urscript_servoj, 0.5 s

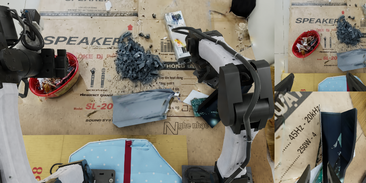R joints 10 120 82 -67 26 57, 337 -233 47, -14 -47 -87, -66 -62 43, 26. L joints 13 77 98 -83 7 12, 279 267 335, 49 1 -87, 0 -100 -1, 92. Camera 3 2 854, 35 6 -93, 2 -100 -5
servoj([0.1809, 2.0951, 1.4388, -1.1643, 0.4590, 1.0010]) # right
rq_move(181) # right
servoj([0.2313, 1.3427, 1.7079, -1.4406, 0.1158, 0.2126]) # left
rq_move(0) # left

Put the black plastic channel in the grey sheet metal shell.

servoj([0.1697, 2.0940, 1.3723, -1.1237, 0.4768, 0.9611]) # right
rq_move(197) # right
